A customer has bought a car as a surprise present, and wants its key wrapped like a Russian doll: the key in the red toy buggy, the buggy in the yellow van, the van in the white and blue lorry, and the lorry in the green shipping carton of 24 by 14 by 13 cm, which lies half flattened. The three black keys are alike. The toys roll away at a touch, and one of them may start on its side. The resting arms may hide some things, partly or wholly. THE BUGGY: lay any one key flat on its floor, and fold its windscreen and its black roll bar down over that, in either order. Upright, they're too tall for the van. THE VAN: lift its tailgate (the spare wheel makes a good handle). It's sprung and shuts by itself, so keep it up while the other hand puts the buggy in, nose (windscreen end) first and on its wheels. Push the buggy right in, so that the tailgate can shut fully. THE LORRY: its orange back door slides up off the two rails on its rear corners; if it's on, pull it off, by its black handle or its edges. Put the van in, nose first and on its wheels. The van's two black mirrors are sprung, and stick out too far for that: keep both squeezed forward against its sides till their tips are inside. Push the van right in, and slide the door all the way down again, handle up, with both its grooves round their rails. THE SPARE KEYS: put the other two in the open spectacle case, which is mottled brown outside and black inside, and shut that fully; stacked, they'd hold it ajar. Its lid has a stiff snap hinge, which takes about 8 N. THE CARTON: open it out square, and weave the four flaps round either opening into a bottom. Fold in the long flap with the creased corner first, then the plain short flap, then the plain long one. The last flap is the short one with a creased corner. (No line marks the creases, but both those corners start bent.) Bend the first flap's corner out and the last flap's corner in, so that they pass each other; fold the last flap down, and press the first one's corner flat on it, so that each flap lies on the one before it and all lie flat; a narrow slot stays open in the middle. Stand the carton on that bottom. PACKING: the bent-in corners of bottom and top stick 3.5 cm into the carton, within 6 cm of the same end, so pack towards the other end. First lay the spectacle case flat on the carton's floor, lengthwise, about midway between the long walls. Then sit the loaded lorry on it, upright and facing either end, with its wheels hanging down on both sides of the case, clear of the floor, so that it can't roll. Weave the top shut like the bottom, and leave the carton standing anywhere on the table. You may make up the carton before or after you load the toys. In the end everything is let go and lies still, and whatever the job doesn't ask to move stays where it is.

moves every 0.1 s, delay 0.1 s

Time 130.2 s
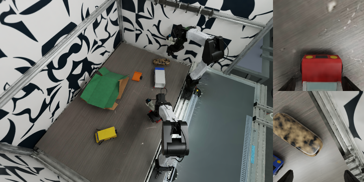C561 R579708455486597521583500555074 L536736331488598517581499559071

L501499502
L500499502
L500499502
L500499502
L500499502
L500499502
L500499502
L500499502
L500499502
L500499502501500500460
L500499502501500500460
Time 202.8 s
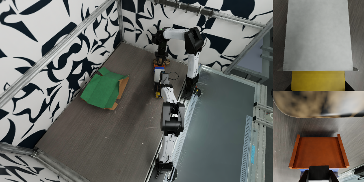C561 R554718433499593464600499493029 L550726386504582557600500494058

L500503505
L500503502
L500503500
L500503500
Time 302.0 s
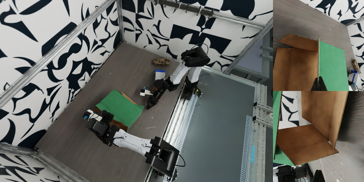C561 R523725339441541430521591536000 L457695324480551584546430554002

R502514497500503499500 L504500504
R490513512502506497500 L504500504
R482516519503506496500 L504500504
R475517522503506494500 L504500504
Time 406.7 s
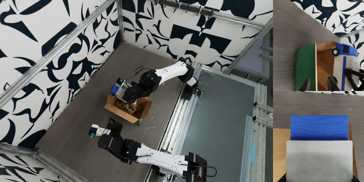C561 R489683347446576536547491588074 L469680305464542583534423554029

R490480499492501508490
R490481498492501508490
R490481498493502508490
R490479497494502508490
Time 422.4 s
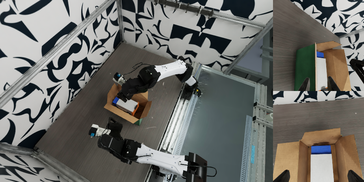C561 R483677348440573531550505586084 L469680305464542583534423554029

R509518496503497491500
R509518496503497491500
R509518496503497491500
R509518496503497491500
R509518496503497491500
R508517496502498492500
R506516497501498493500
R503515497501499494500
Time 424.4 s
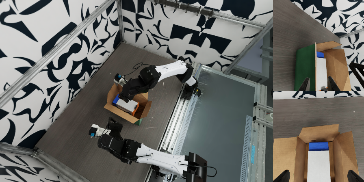C561 R485678348442575531549501587084 L469680305464542583534423554029

R523514518499498493500 L528498507490498501500
R532506528498498494500 L539496509486497501500
R523482522495498502500 L531498504488496500500
R520471524493499506500 L527504499486493498500
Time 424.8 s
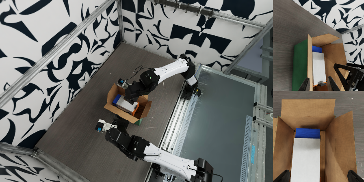C561 R493689352453582533545491589084 L478678309465546581538428558029

R522477524493498505500 L527507499484491498500
R531491527495497500500 L535505502482492499500
R522493521496498501500 L524501498487492500500
R521492520496498501500 L520502494486489500500
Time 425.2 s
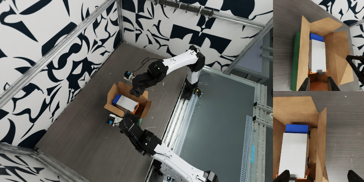C561 R502685360452583529544494590084 L490679312465557574538436567029

R523493521495497501500 L522506494484488500500
R532497527495497499500 L532506499482490500500
R524493522496498501500 L521503495487490501500
R524493520496497501500 L517505492486487502487
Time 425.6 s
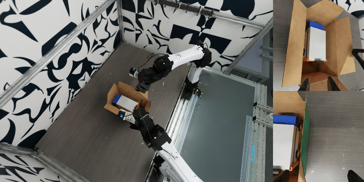C561 R511687367455586526542495591084 L502680315465566566538446575029

R525497520496496500500 L519509492484486502487
R533503525496496498500 L530509498482489502492
R524499521497498500500 L518506494486489502500
R524498519496497501500 L515507491486487503483
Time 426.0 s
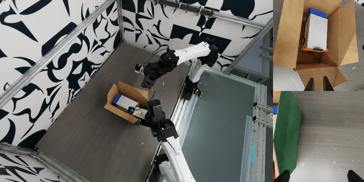C561 R519688374457588523540495592084 L513682318463574555536457583016

R525501519496496500500 L518509491485486503484
R533506524496496498500 L530510497482489504500
R524501519497497499500 L519508494486490504500
R524502517497496500500 L516509491486488505500
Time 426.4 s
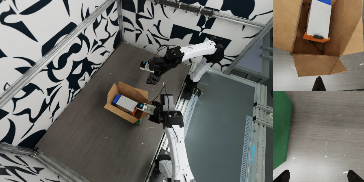C561 R528690382460589520538497592084 L523685320461581543533469589000

R527506518497495499500 L518509490485488505500
R535511523497495497500 L529511496483490505500
R525505518497497499500 L520510494486492505500
R525505516497495499500 L509510490488491506500
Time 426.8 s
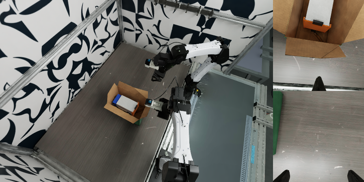C561 R537693389462591517536497593084 L534688323459586530529481594000

R527510517497495497500 L501508489489492506500
R534514521497495496500 L502509494489494506500
R526508516498496498500 L501508495491496506500
R525509512497494498500 L494508494493497505500
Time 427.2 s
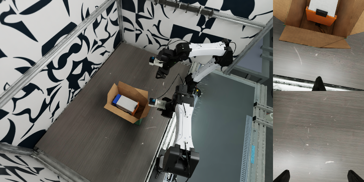C561 R544695395465592515535498594084 L537692323457588522524488596000

R523510511497494498500 L488506493495497505500
R525512513497495498500 L486506494496497505500
R522510511498495498500 L485508495495498505500
R518507507498495499500 L485510494495498505500
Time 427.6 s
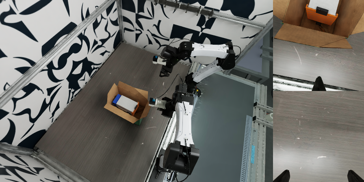C561 R552699401467594513533498595084 L537694324456588519522489597000

R513506503498495499500 L487509494494499505500
R509504500498496500500 L487510494494500505500
R505502497498497501500 L487510494494500505500
R504500497 L486512494494500505500
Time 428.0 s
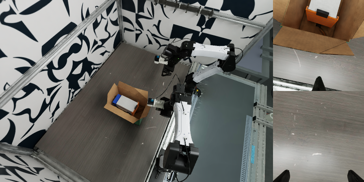C561 R555701404469594512529498596084 L535695325456588519521489597000

R504500497 L487511494494500505500
R504500498 L487511494494500505500
R504500498 L487511495494500505500
R504500498 L487511494494500505500
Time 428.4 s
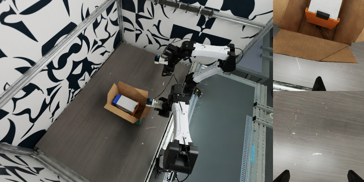C561 R555701403468594511528498596084 L533697325456588519521489597000

R504500498 L489509493494500505500
R504500498 L491507492494500504500
R503500498 L492506492494500504500
R502501499 L492506491494500504500
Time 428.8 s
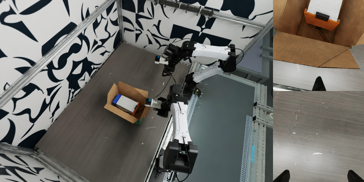C561 R556700403468594511528499596084 L532698326456587520521489597000

L493506491494500504500
L493506490494500504500
L493505490494500504500
L493505490494499504500
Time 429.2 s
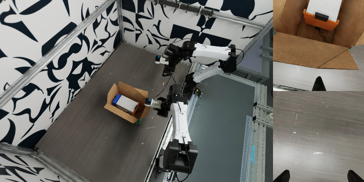C561 R556701403467594510528500596084 L532698326456587520521489597000

L493505490494499504500
L493505490494499504500
L493505490494499504500
L493505490494499504500
L493505490494499504500
L493505490494499504500
L494503491495499504500
L496501494497500503500
L497500497
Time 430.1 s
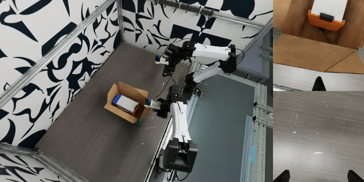C561 R556701403468594510528500596084 L531699324453587516521494597000

L498499499
L499499499
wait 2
L492495500
L485492501
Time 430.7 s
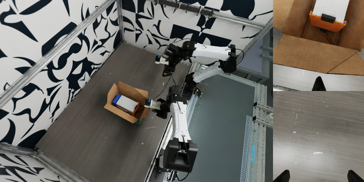C561 R556701403468594510528500596084 L530700324453587515521495598000

L480488503
L481484507
L483480511
L484479513503502500500
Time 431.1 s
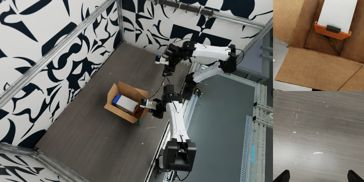C561 R556701403468594510528500596084 L524698324452587512519497598000

L485483513502502499500
L486487513
L492491511501503499500
L497493508502503499500
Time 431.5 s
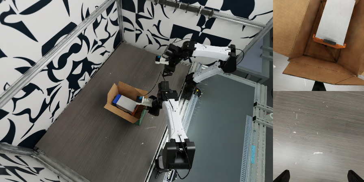C561 R556701403468594510528500596084 L518695326451586512519497598000

L511491513502503499500
L520488519503503498500
L520489519503502498500
L518489519503502498500
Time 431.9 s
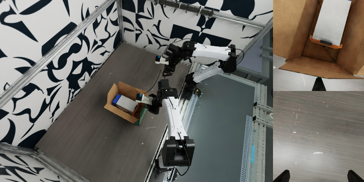C561 R556701403468594510528500596084 L519693329451586513522498598000

L513490516
L511490518503500499500
L510492514503500499500
L508493512
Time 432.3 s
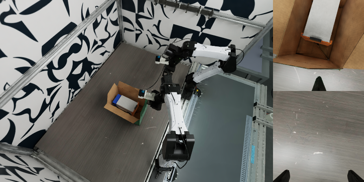C561 R556701403468594510528500596084 L522692333452586513523498597000

L506492512
L506491514503501499500
L506492513503501499500
L506493512
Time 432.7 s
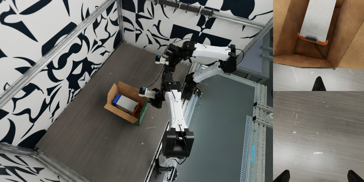C561 R556701403468594510528500596084 L523691336452586513522497597000

L507493512
L507493512
L507493509
L506494507
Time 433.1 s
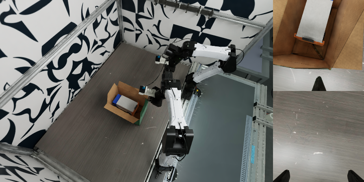C561 R556701403467594510528500596084 L523690338452586513522497597000

L506495505
L506495506503501499500
L506494506503501499500
L506495506503501499500
L506495506503501499500
L506495506503501499500
L506495506503501499500
L506495506503501499500
L505495505
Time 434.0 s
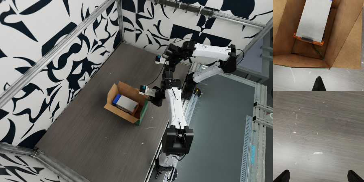C561 R556701403467594510528500596084 L523690338452586514523497597000

L503497504
L502499502
hold
L501499502
L501499501
L501499501
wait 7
L495502503
L489504505
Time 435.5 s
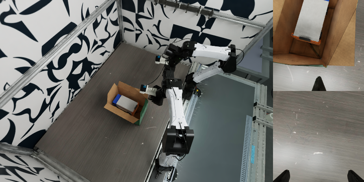C561 R556701403467594510528500596084 L524689339452586516523495597000

L484505507
L480506508
L480509506
L482510505
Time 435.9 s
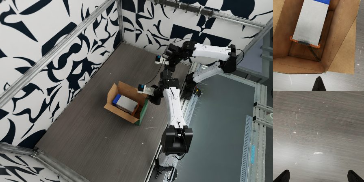C561 R556701403467594510528500596084 L520689341452586516522494597000

L484513501
L485517496
L487518491
L490515489
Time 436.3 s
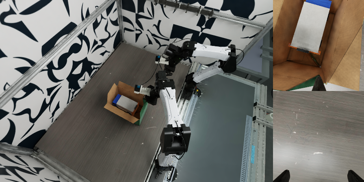C561 R556701403467594510528500596084 L516693341452587515522495597000

L493506492
L495500495
L495499496
L496499495
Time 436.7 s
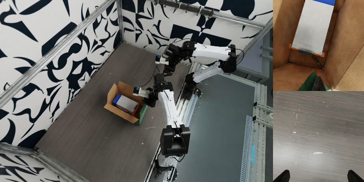C561 R556701403467594510528500596084 L515696340453587515523495597000

L488488509501499500500
L481477523503499499500
L475468536504499499500
L474470538503500499500
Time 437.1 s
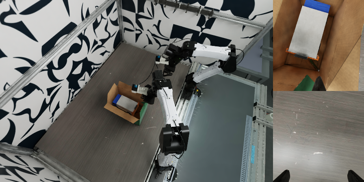C561 R556701403467594510528500596084 L512691345453586519522491597000

L477482533501502499500
L478491530500502499500
L482498522499502499500
L481501526501502499500
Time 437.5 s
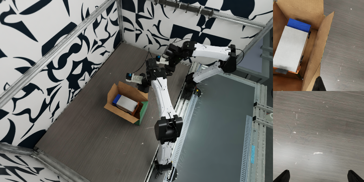C561 R556701403467594510528500596084 L505682359453585524521484596000

L480503528503502499500
L480503529504501500500
L483512523502501499500
L487519517
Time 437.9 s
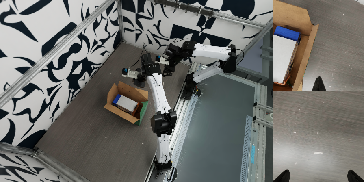C561 R556701403467594510528500596084 L499682368453584528521480596000

L490520512498502499500
L492519510498501500500
L493518507497501500500
L493516505
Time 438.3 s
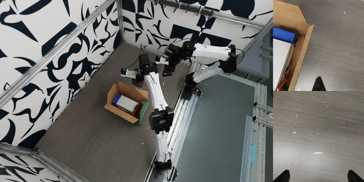C561 R556701403467594510528500596084 L498688371455585526521482596000

L494513504498501500500
L494511503
L494514502
L494516501497501500500
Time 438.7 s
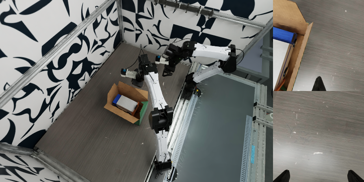C561 R556701403467594510528500596084 L498689371455586525521483596000

L494518501497501500500
L494516501497500500500
L494514501
L494512501
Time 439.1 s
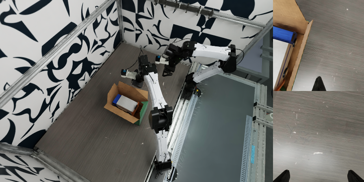C561 R556701403467594510528500596084 L498692371455586524521484596000

L494509501
L494508500
L494508500
L494508500
L494508500
L494508500
L494508500
L494508500
L494508500
L495508500
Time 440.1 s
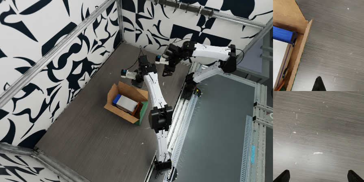C561 R556701403467594510528500596084 L498692372455586524521484596000

L495508500
L496507500
L496507500
L496507500
L496507500
L496507500
L496507500
L496507500
L496506500
L497505500
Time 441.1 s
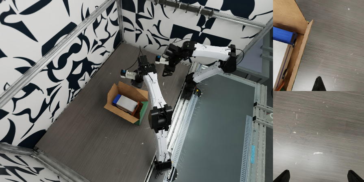C561 R556701403467594510528500596084 L497693372455586524521484597000

L497505500
L497505500
L497505500
L497505500
L497505500
L492504492
L487503485
L483499478
L482482477504501501500
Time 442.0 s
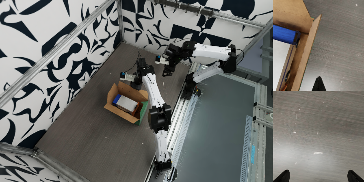C561 R556701403467594510528500596084 L495699369456588518521490597000

L483474478507501502500
L484476478506501502500
L484486478505501502500
L485495478503501501500
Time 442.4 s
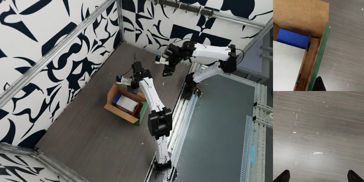C561 R556701403467594510528500596084 L491697363456588520520488597000

L486503479502501502500
L486506480
L487509482
L488512483
